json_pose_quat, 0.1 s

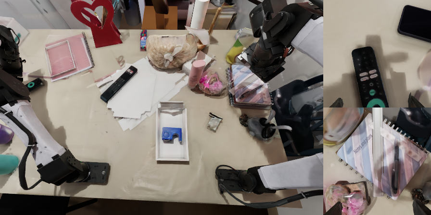R 378 -325 181, 27 -39 -88, -82 -58 1, 80. L 368 697 82, -29 58 -76, 89 46 1, 72. Camera 57 -10 580, 37 4 -93, 5 -100 -2
{"right": {"position": [0.378, -0.325, 0.181], "rotation": [0.117, 0.861, -0.446, 0.216], "gripper": 0.080}, "left": {"position": [0.368, 0.697, 0.082], "rotation": [0.294, -0.488, -0.801, -0.186], "gripper": 0.072}}

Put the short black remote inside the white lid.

{"left": {"position": [0.360, 0.703, 0.073], "rotation": [0.309, -0.481, -0.801, -0.179], "gripper": 0.073}}
